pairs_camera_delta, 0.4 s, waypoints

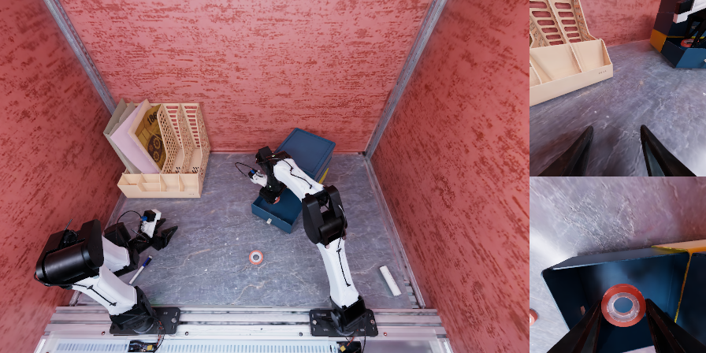R 33 81 966, -2 51 86, 60 -69 42, 53. L -368 186 919, 51 -38 77, 84 40 -35, 59. Camera 881, 0 -64 -77

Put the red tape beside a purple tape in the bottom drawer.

R: position x=-1 y=+31 z=+25 rotation rx=-4.4 ry=+0.8 rz=-1.9 grip=-13 | L: position x=+0 y=+0 z=+0 rotation rx=-0.1 ry=+0.0 rz=+0.1 grip=+1
